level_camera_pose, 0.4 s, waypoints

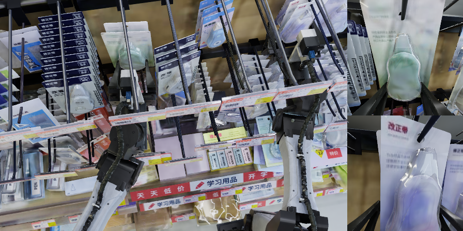R 274 685 490, -9 -32 94, 100 -4 8, 93. L -93 697 387, -4 -19 98, 100 1 4, 60. Camera 1140, 0 93 36, 100 0 0
R568671372491468594600496508093 L477674347496481598600501504060

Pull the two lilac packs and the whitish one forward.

R568671376491468594600496508093 L477674347496481598600502504053
